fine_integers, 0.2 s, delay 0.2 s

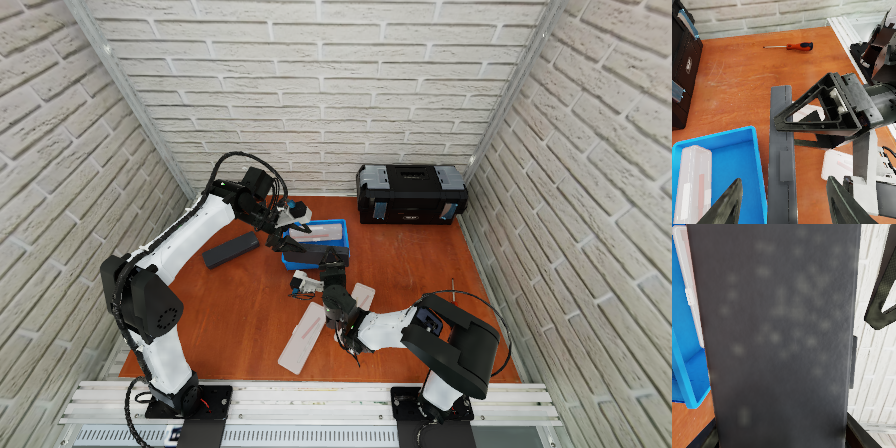R 330 -46 177, 99 11 -6, 5 6 100, 68. L 343 25 246, -11 -80 -58, -99 13 0, 60. Camera -48 -57 800, 63 0 -78, 0 -100 1
33019,-4580,17708,11511,13562,12215,6799,34317,2453,24605,15222,-17443,7834,5964

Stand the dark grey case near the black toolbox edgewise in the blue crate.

32973,-4060,20699,11432,13027,13048,2790,34374,2222,23541,15505,-17488,7596,6004
